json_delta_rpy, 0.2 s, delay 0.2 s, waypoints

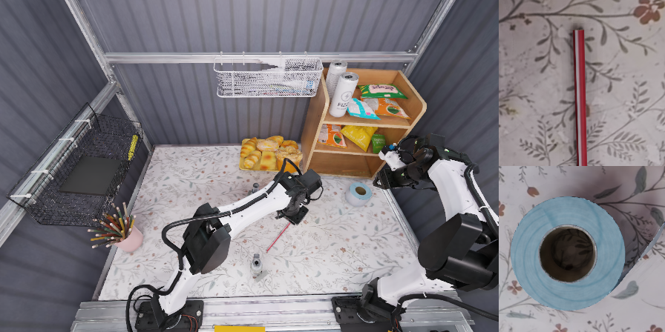R 360 -431 176, 39 6 -92, 12 -99 -1, 50. L 274 -92 103, 15 -17 -97, -69 -72 2, 34. Camera -60 57 791, 64 -1 -77, -2 -100 -1

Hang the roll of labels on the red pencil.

{"right": {"position": {"x": 2.7, "y": 2.8, "z": 3.9}, "rotation": {"roll": 0.5, "pitch": -1.5, "yaw": 0.6}}, "left": {"position": {"x": 7.9, "y": -1.3, "z": 3.4}, "rotation": {"roll": -0.2, "pitch": -1.8, "yaw": 1.2}}}
